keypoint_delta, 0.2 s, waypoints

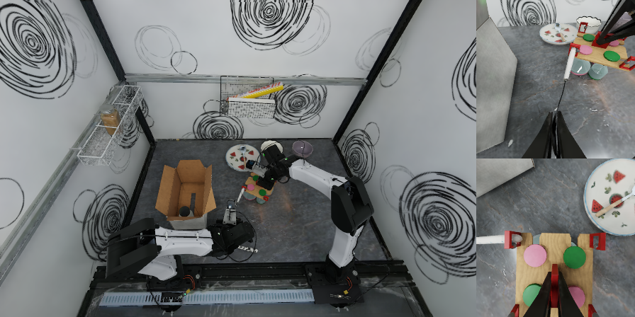R 115 778 503, -39 89 21, 45 -2 89, 9. L -11 797 348, 7 55 83, 100 0 -8, 7. Camera 884, 2 77 64, 100 -2 0

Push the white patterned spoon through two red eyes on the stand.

R498501493506502500497502485 L518494531500500499514501498
